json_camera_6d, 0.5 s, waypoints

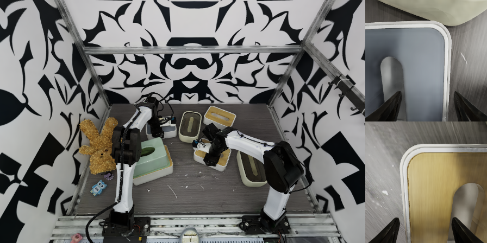R 145 195 913, -14 57 81, 41 -72 57, 72. L -127 59 1028, 25 51 82, 16 82 -55, 77. Camera 886, 1 -63 -78
{"right": {"position": [0.145, 0.195, 0.913], "rotation": [-0.902, -0.410, 0.133, 0.408, -0.715, 0.567], "gripper": 0.072}, "left": {"position": [-0.127, 0.059, 1.028], "rotation": [0.956, -0.268, -0.122, 0.158, 0.817, -0.555], "gripper": 0.077}}

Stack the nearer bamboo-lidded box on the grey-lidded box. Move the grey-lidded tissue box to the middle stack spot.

{"right": {"position": [0.143, 0.202, 0.925], "rotation": [-0.900, -0.408, 0.152, 0.416, -0.705, 0.574], "gripper": 0.066}, "left": {"position": [-0.126, 0.063, 1.035], "rotation": [0.956, -0.272, -0.113, 0.168, 0.819, -0.549], "gripper": 0.070}}
